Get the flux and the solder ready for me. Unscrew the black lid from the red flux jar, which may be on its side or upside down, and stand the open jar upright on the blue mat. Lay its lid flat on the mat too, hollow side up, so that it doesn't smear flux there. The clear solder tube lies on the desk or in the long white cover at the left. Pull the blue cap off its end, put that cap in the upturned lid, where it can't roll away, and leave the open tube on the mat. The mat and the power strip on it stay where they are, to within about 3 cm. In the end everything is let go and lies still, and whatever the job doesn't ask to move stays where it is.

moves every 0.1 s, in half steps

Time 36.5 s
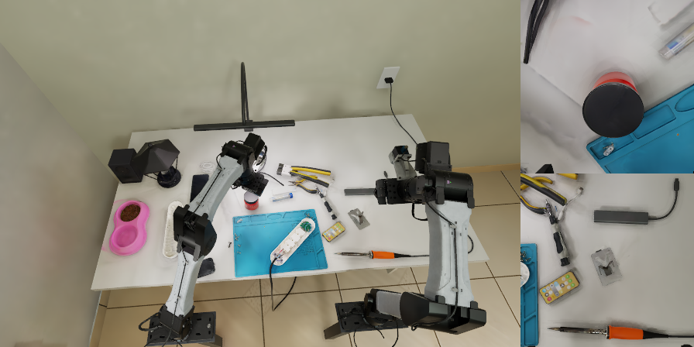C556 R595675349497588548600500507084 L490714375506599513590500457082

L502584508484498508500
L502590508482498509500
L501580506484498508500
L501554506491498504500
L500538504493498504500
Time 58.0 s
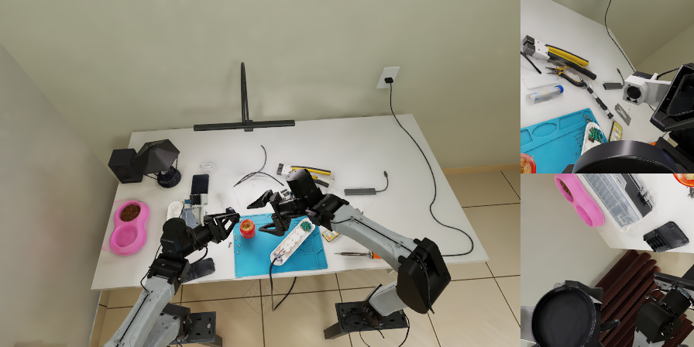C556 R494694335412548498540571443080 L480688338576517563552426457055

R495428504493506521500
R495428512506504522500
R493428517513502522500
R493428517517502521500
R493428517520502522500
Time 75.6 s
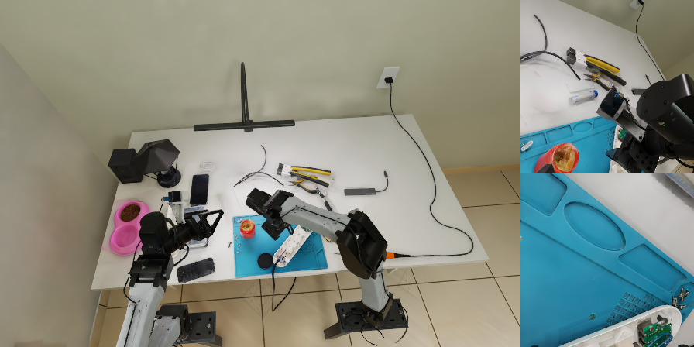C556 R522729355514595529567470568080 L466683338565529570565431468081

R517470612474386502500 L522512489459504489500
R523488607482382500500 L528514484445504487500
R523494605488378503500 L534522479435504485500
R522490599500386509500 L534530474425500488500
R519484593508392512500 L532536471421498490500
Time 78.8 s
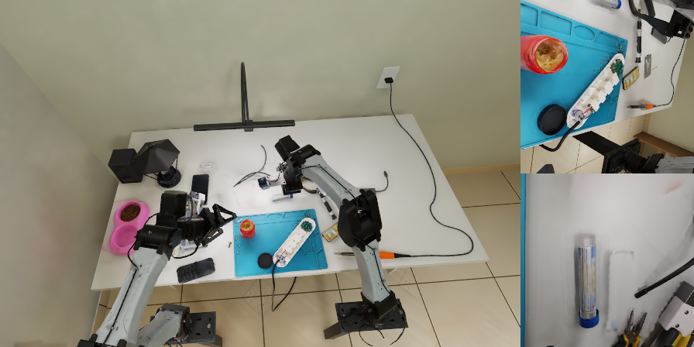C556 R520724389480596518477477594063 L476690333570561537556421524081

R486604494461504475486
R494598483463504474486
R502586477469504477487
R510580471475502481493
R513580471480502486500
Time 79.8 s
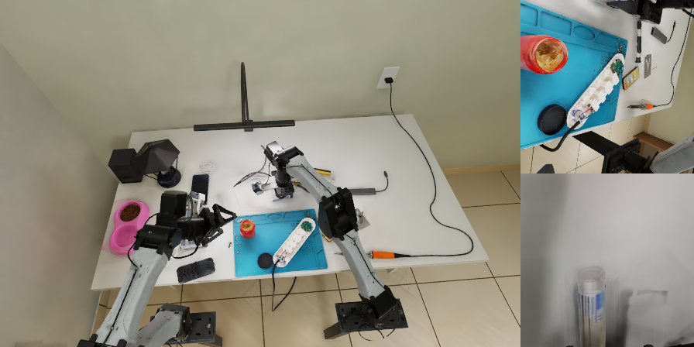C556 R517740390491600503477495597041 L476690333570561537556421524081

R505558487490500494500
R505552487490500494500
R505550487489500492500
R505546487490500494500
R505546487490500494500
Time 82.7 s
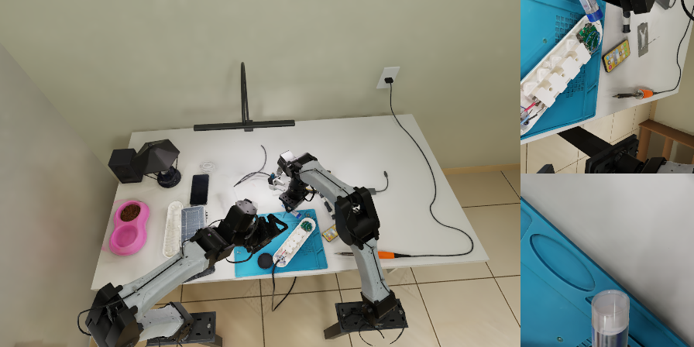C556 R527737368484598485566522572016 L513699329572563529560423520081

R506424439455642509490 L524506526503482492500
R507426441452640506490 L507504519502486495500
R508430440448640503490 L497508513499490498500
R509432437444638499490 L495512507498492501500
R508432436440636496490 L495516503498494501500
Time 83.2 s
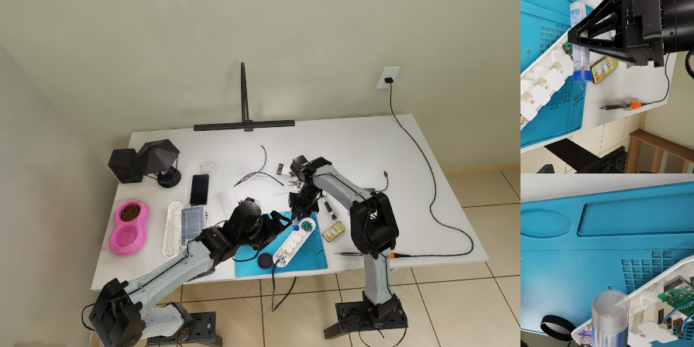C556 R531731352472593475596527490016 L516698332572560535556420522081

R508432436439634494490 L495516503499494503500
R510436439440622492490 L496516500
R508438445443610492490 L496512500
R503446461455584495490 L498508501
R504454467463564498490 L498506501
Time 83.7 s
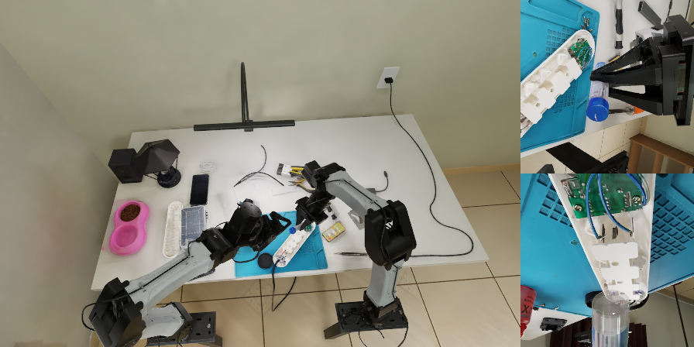C556 R531723340459586469562501422016 L516699332571560537556420523081

R501460479479540502490
R503464483488524503490
R503466487495514504490
R501466488498508505490
R502466490501506506490
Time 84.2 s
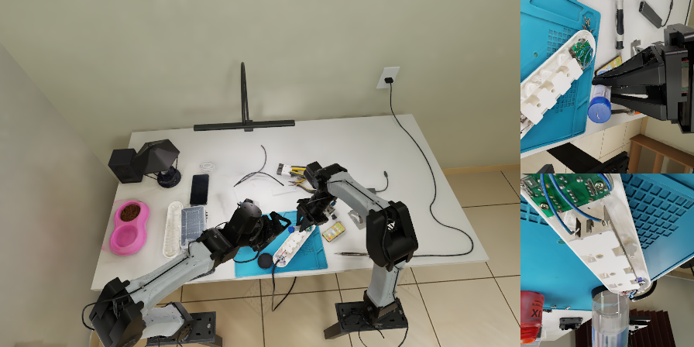C556 R531722338457584467552494415016 L516700332571560537556420524081

R502466490501504506490
R502472490501504506490
R503482492
R502494495
hold
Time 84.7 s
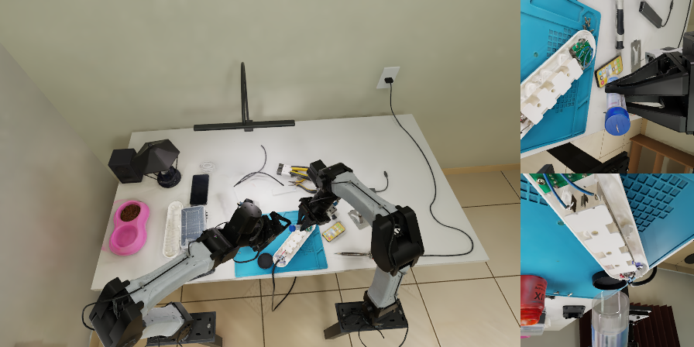C556 R531718337453583469550496413016 L516700332571560537556420524081

hold
hold
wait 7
L509506505498502501460
L520514508498502501460
L536526518498502501479
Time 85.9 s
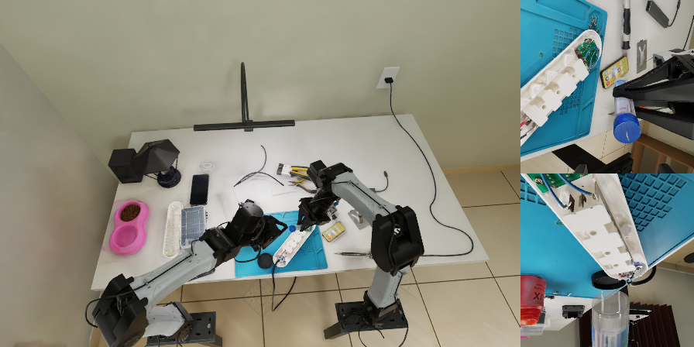C556 R531718337453583469550495413016 L517703333569563535558422525042

L550526524
L553516525502502495500
L553500527505500491500
L542480526508498489500
R492498497 L537478522508498489500
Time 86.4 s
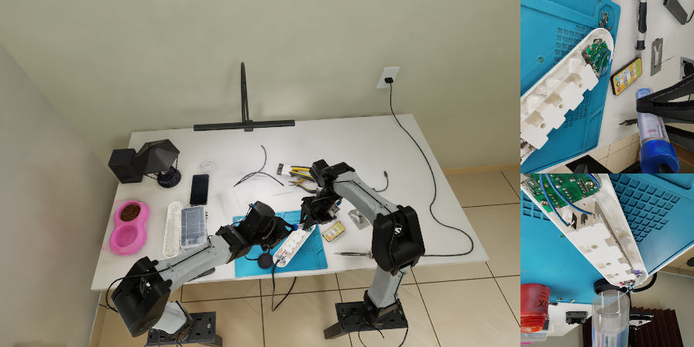C556 R533719339455584470548495412016 L523711335568565533560424526042

R486496494 L529476517506500490500
R482494491496496506490 L528474515506500490500
R482494491496496506490 L525472514506500490500
R482492491496498506490 L525470514506500490500
R482490491497498508490 L524470513506500490500
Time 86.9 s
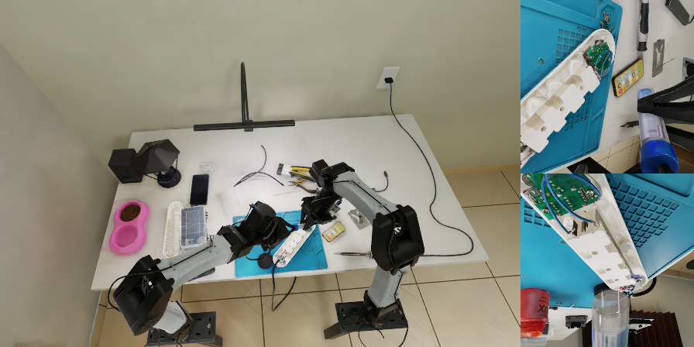C556 R534720339456585471548495413016 L523712336568566533560425526042

R484490490497498508490 L525468514506500490500
R485490492497498508490 L525468514506500490500
R484490490497498508490 L525468514506500490500
R484490490497498508490 L525468514506500490500
R485490492497498508490 L525468514506500490500
R485490492497498508490 L527468514507500488500
R485490492497498508490 L527468514507500488500
R485490492496498506490 L525468514507500488500
R485490492496498506490 L500500500500500500500
R485490492496498506490
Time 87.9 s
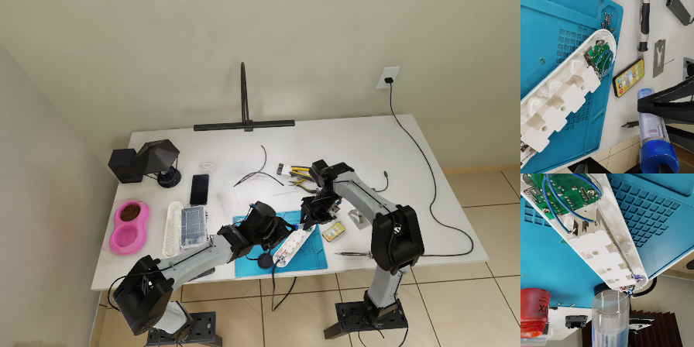C556 R534720339456585471548495413016 L523712336567566533561425527042

R485490492496498506490
R487488491497498508490
R488488493497498508490 L503496501
R488488493497498508490 L503496501
R488488493497498508490 L503496501
R488488493499498507490 L503496501
R488488493499498507490 L503496501
R488488493497498508490 L503496501
R488488493497498508490 L497490499501500497516
R488488493497498508490 L492486497501500497516
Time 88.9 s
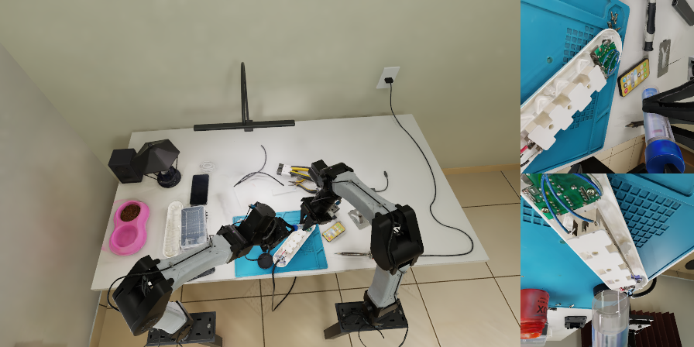C556 R533720339456585470549495413016 L522714335566568532562427528053

R488488493497498508490 L486468494505500496509
R488488493499500507490 L483450493505500493500
R494490496 L493438495510502488500
R504494503 L504432503513502485500
R515500508504502494490 L509442505511502486500
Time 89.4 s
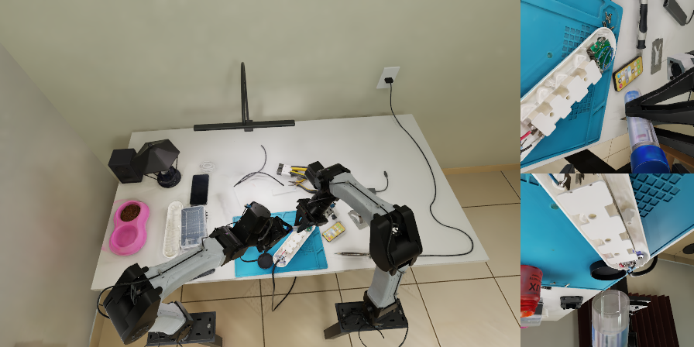C556 R528717335450579466551495414016 L519709334567566533560425527057

R525506514507502488490 L509450505509502487500
R529510517509502487490 L508452503507502488500
R527510518509502487490 L508454503508502489500
R525510519509502487490 L506456504506502490500
R520510514508500489490 L506458504506500490500
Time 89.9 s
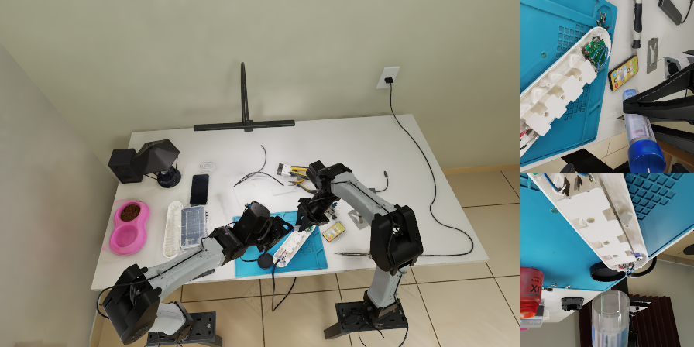C556 R530717336451581467550495413016 L520708334568565534559424526057

R513508509506500490490 L506458504506500490500
R509506505504500494490 L506458504506500490500
R504504503 L506462504506500490500
L504472505504500494500
L504488503
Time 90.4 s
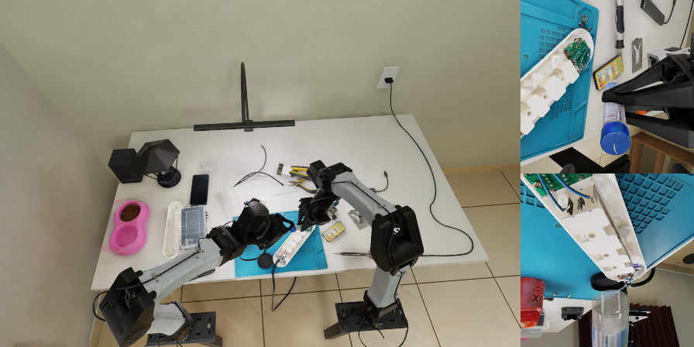C556 R531718337454583468550495414016 L521702334571561536556421523057

L501500502
L497506499
L497506499
L497506499
L497506499
L497506499
L497506499
L497506499
L499506498
L499506498
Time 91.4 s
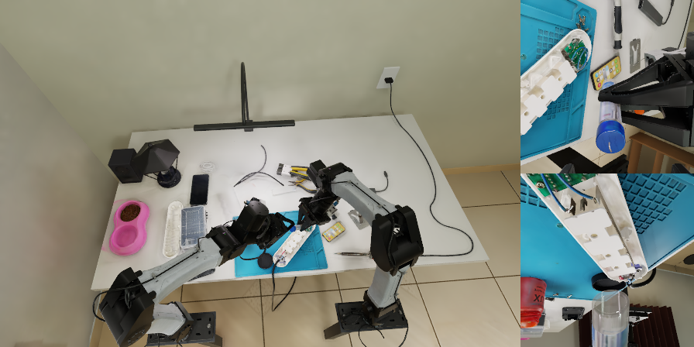C556 R531718337454583469550495414016 L520702334571561535556421523057

L499504498
hold
L503508501
L506512504
L512522507
L520532513499500503500
L525534514
L528530515
L528518515
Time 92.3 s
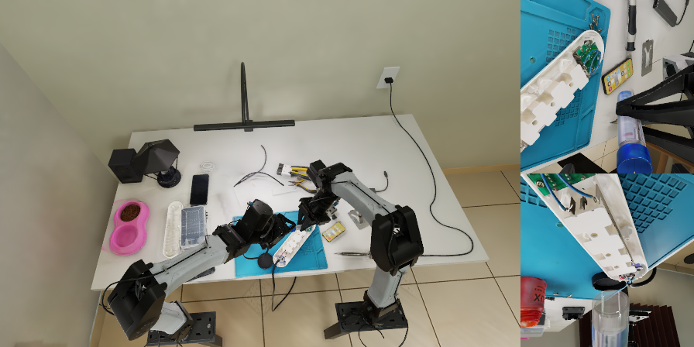C556 R531718337454583469550495413016 L522708336569563534558423526057

L529510515
L527502514
L522498514
L519494511
L515494508
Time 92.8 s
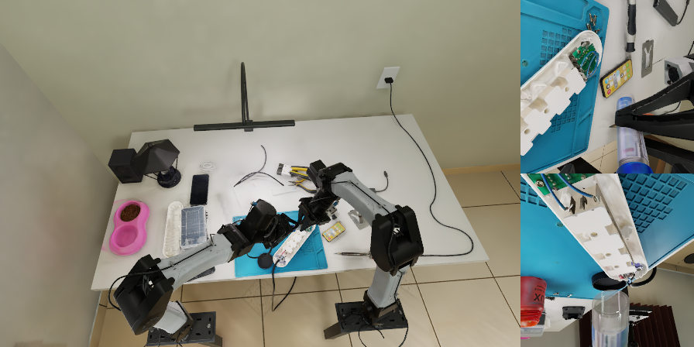C556 R531718337454583469550495413016 L525710337570563534557422526057

L512496507
L512498505
L512498505
L509498505
L505498506
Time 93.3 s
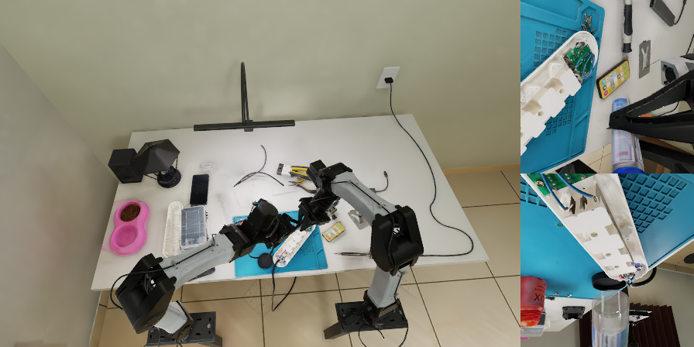C556 R531718337454583469550495413016 L526710337570562534557422525057

L502498504
hold
hold
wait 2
L499502498498502501492
L499500498498502501492
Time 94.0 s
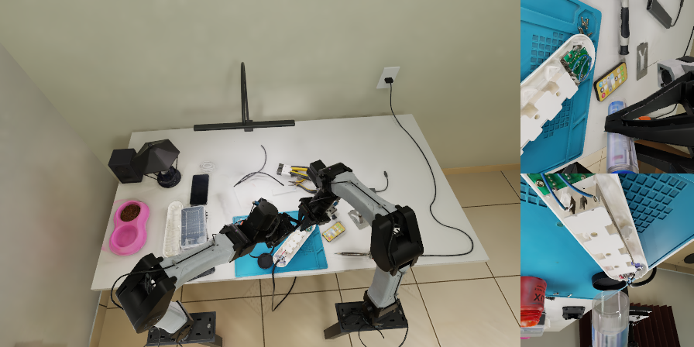C556 R531718337454583469550495413016 L526709338571561535557421524052

L499500498498502501484
L499502498498500501484
L497504499499500503484
L497506499499500503484
L497504499498500501484
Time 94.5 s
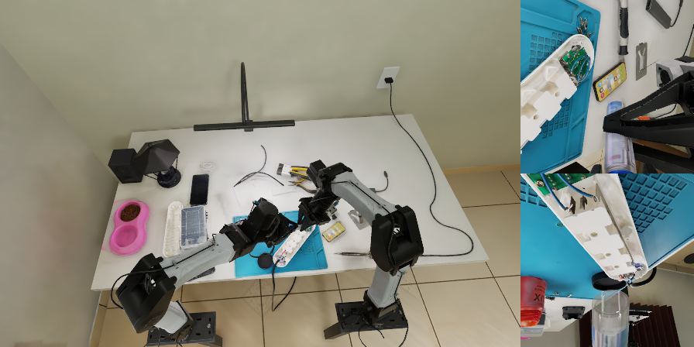C556 R531718337454583469550495413016 L526709338571561535557421524025

L499504498498500501484
L500500500500500500486
L500500500500500500487
L500500500500500500492
L500500500500500500492
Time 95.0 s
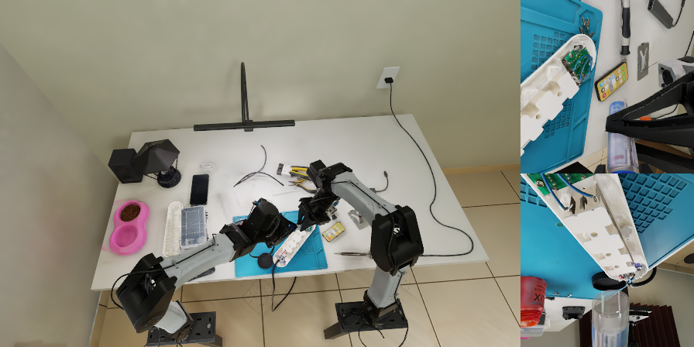C556 R531718337454583469550495413016 L526709338570562535557422524021

L497498499500500500492
L497498499
L491494495
L488490493
L478480486
L468472480
R505506496504496494490 L452472470509512509490
R513514494509492487490 L438472464517522516490
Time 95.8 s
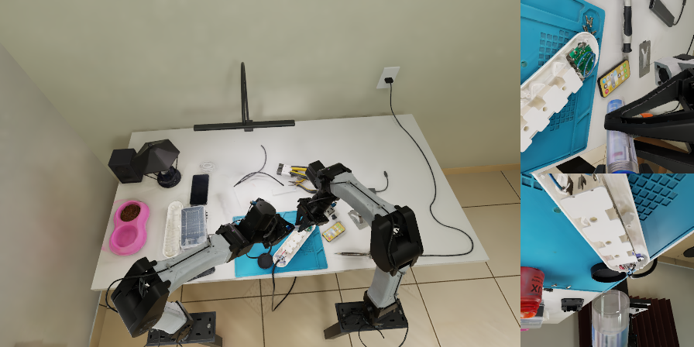C556 R530718336452582467551495414016 L523707336569563534559423522021

R530536488520484468490 L431498460536550533490
R536546478529478459490 L431530460553572550490
R540556467545468447490 L434568452561592561490
R545562465558462440490 L432584449564604567490
R548562476563466442490 L432578449566614561490
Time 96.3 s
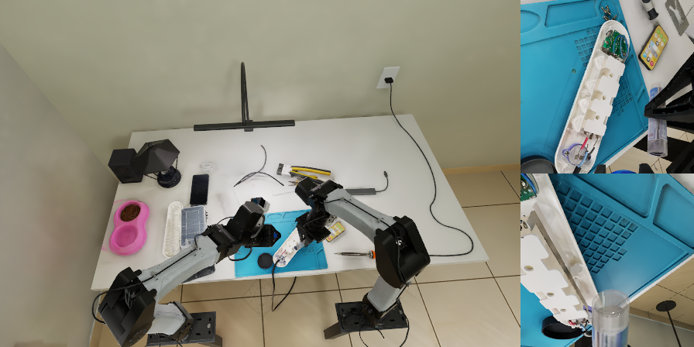C556 R536728325482595476565494425016 L512712330563573526577444470021

R546556493566472448490 L435568449567622554490
R536540514557482461490 L436568447564628549490
R524526526547490473490 L435570445561632543490
R512510534535498485490 L440566447554626533490
R509502531525500492490 L446564449545618527490
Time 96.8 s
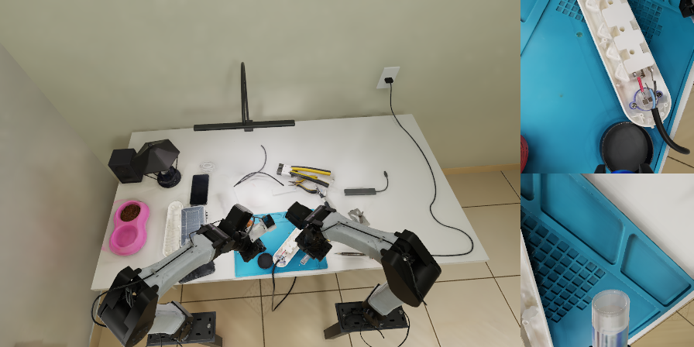C556 R542736322503600498574497432016 L499724324555583513542487410021

R504496527518502496490 L460552455531594518490
R503496521513500496490 L471542459521574512490
R502496517512500497490 L482526464512548505490
R503496516510500497490 L488518470504530503490
R502496513508500498490 L492514475498516501490
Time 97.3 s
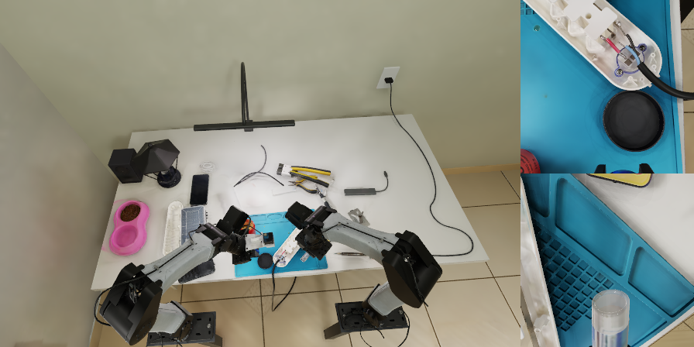C556 R542736324504600503573499432016 L495729322552585507509503400021

R502498508 L493512477494510501490
R502498504 L493512477491506500490
R501500502 L493512477491504500490
L493512481491502500490
L496508487493502499490
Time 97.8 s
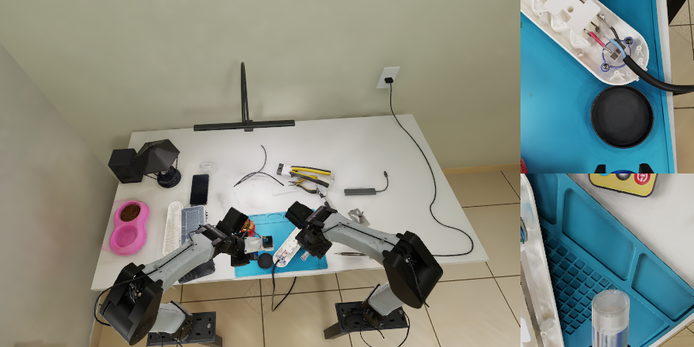C556 R543736325504600505573500432016 L494730319552586504506501400021

L499502494
hold
hold
hold
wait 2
R499508498 L510512502
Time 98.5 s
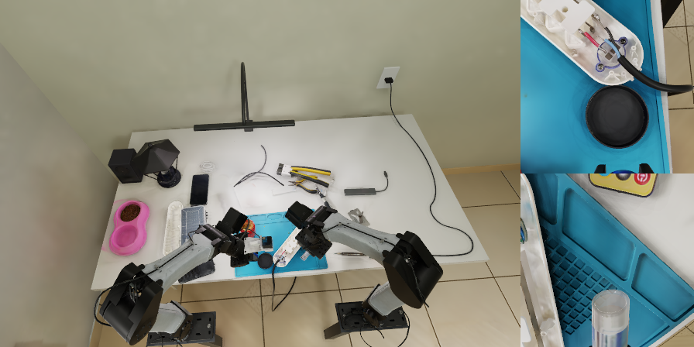C556 R543736325504600505573500432016 L494730318552585502505499400021

R499514498 L521522501
R499532498 L538540501
R497546499 L551550504
R496550500 L547548510506496499490
R493548504 L537542520510492497490
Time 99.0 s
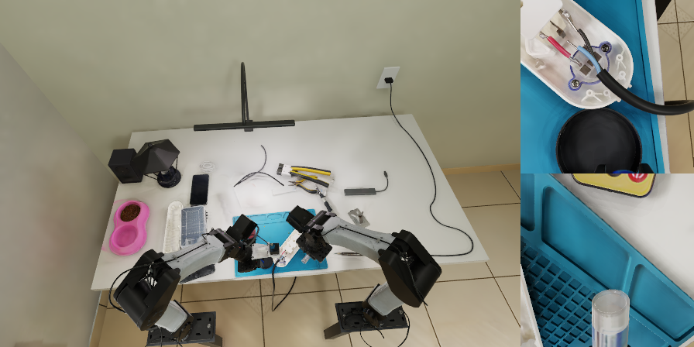C556 R544742324505600505573500432016 L500740316551586497502495400021

R491538504 L526526525512492497490
R491530504 L517518525512492497490
R493522504 L510516520508494498490
R495518503 L507512514506494499490
R497516499 L505506511505496502490
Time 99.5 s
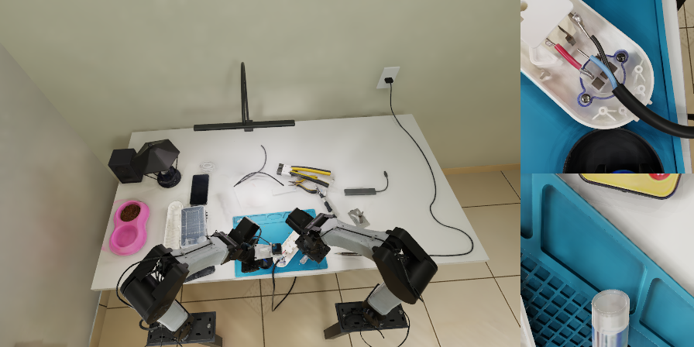C556 R543745325503600506573502432016 L502743318553585500504498400021

R499514498 L503504510505496502490
R500512496 L502504508504496503490
R500512496 L502504508504496503490
R500512496 L502504508504496503490
R501510497 L501504506
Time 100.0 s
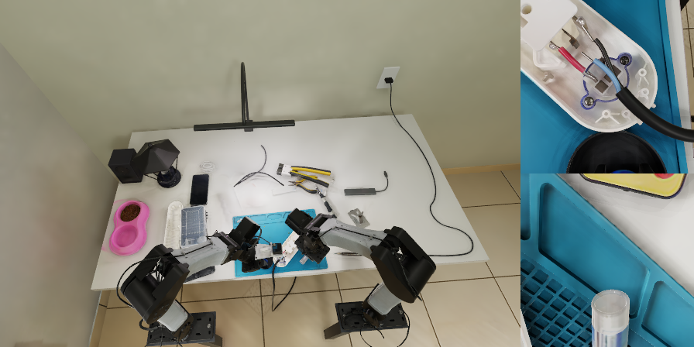C556 R543746325504600506573501432016 L502744318553585501505499400021

R501506497 L500504504
R499506498 L497504504
R501506497 L497502504
R499506498 L496502502
R499504498 L496502502
R499504498
R501504497
R501504497
R499504498
R501504497
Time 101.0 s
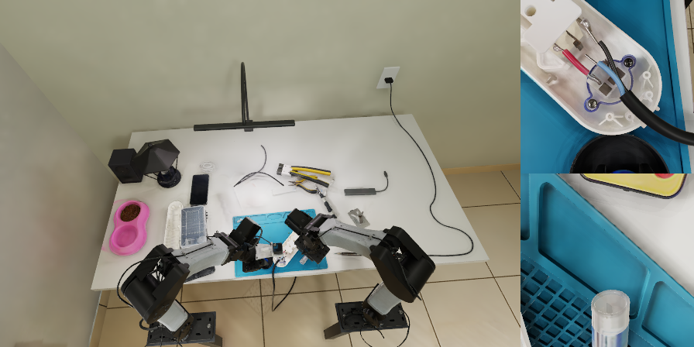C556 R543746325504600506573501432016 L503744319553585502505499400021

R501504497497500499514 L499502498500500500514
R499504498497500499514 L499502498500500500508
R499504498497500499512 L500502500500500500505
R495504503
R493504504
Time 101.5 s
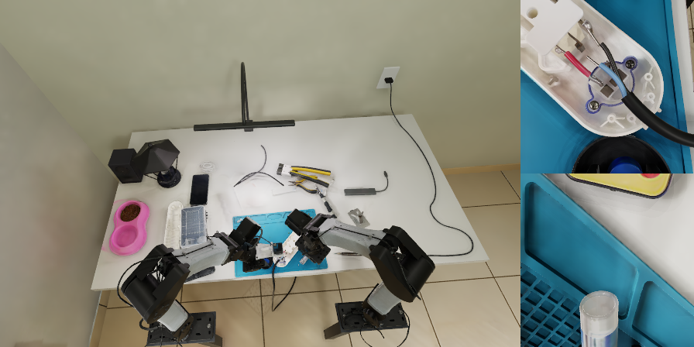C556 R544746324506600505573499432028 L503744319553585503505500400029

R494504505
R494504505
R494492505 L498490496
R493482504 L498480496
R493452504 L495452498
R493424504 L492422497
R492388502 L477390498
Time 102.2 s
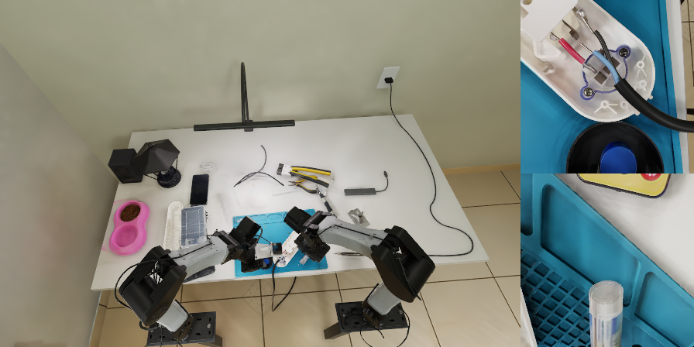C556 R543744325506600504573498432028 L501742318550587501506498400029

R496364495 L468364502505502493500
R501360488 L456364501505502493500
R508368480 L451376491502506495500
R514400475 L463406483499508494500
R518426473494500496500 L474428479498510492500
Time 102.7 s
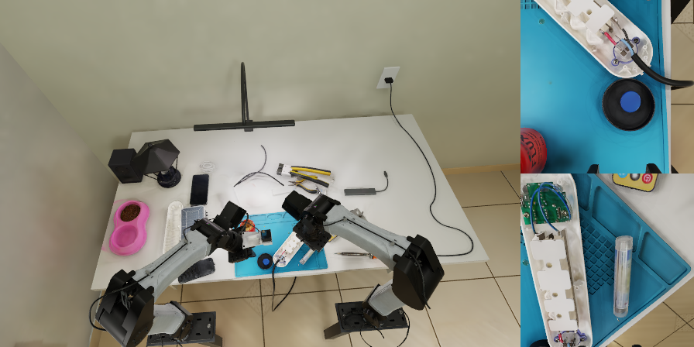C556 R540721326504600506574501432028 L491722320548588505510500401029

R518452478 L492448479498512492500
R514464482 L505454487501510488500
R508470489 L514456493505510487500
R504470494 L517458498505508484500
R500470496503500505500 L518456500507508483500
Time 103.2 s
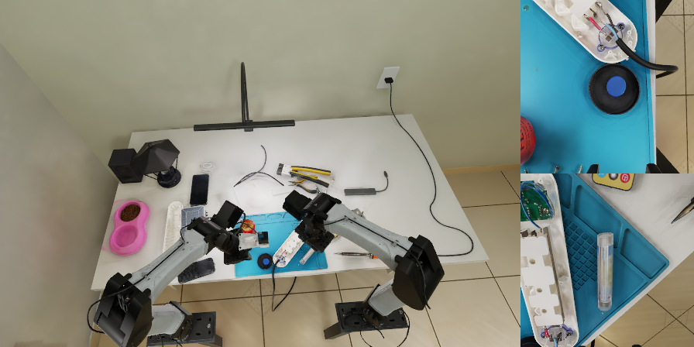C556 R542719324507600503574497432028 L489721318546589501508497400029

R500470496504500507500 L519456502507506483500
R499476498504500507500 L515460504508506485500
R501486497 L510472502506504490500
R499494498 L504488500
R500500500
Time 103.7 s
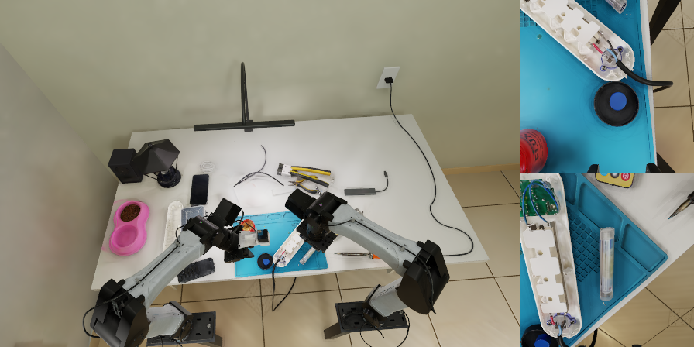C556 R542716324504600505574500432028 L491716318552585503505500400029

hold
hold
hold
hold
hold
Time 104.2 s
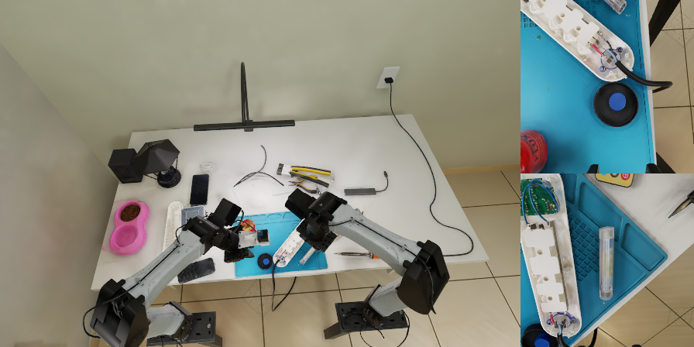C556 R542716324504600505574500432028 L491716318553585503505500400029

hold
hold
hold
hold
hold
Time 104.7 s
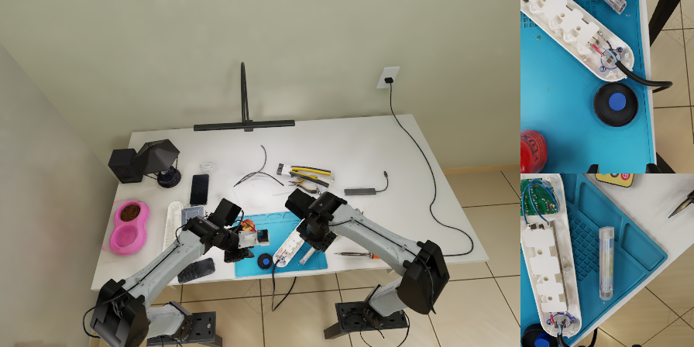C556 R542716324504600505574500432028 L491716318553585503505500400029

hold
hold
hold
hold
hold
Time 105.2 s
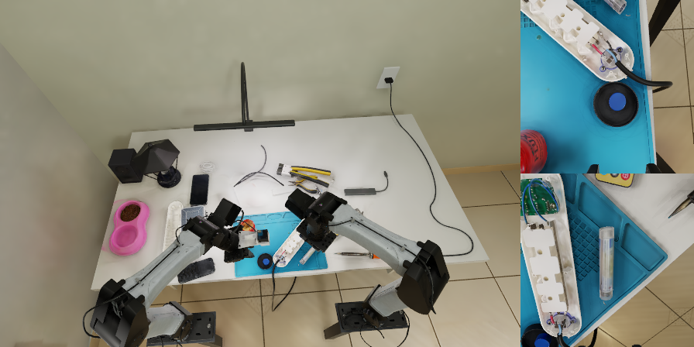C556 R542716324504600505574500432028 L491716318553585503505500400029

done
